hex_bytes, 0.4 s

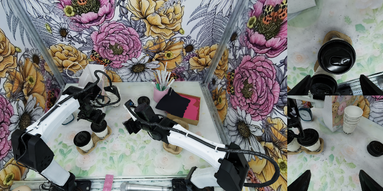R -66 664 406, -58 59 57, 70 0 72, 83. L -263 710 422, 2 100 9, 94 1 -35, 83. Camera 896, 0 77 64, 100 0 0

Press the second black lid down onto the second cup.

8097F78027FF7F97F71C07FA80A89580080080021D
